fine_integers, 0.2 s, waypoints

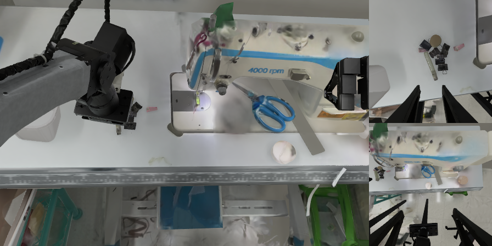R 277 -300 320, 46 -1 -89, -1 -100 0, 93. L 388 90 72, 25 -5 -97, -18 -98 0, 42. Camera 5 2 691, 51 -10 -86, -4 -100 9
27727,-29991,31990,30456,-172,7508,9320,38788,8962,7248,30812,-2854,3936,4156

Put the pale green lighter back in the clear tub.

27724,-29986,31996,30457,-172,7510,9320,39437,8466,7521,30696,-2700,4464,4228
